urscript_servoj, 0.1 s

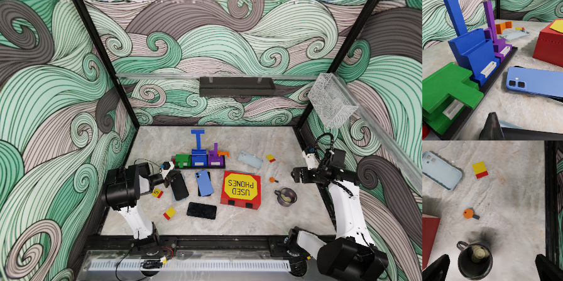R joints -20 64 58 -54 -11 -21, 266 -367 190, 52 2 -85, 6 -100 1, 93. L joints 15 106 30 33 68 43, 339 232 63, 50 -83 -25, -86 -51 -3, 0. Camera -120 60 894, 64 0 -77, 0 -100 1
servoj([-0.3477, 1.1232, 1.0108, -0.9508, -0.1979, -0.3631]) # right
rq_move(0) # right
servoj([0.2634, 1.8568, 0.5232, 0.5753, 1.1893, 0.7527]) # left
rq_move(255) # left

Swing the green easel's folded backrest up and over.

servoj([0.2492, 1.8879, 0.5131, 0.6027, 1.1648, 0.7306]) # left
